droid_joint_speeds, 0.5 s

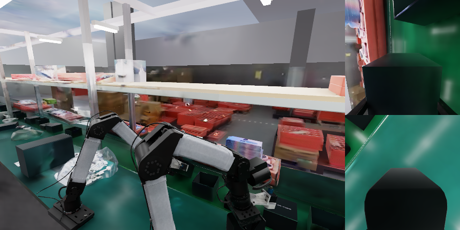R joints -41 81 56 -50 2 9, 214 -420 105, 16 -19 -97, -76 -65 0, 48. L joints -33 114 64 15 -11 72, 461 -28 80, 78 -27 -57, -58 3 -81, 75. Camera -316 -467 593, 83 51 -24, 53 -85 0

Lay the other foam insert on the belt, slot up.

[0.00, 0.00, 0.00, 0.00, 0.00, 0.00, 0.53, -0.01, 0.03, -0.09, 0.12, -0.01, -0.01, 0.00]
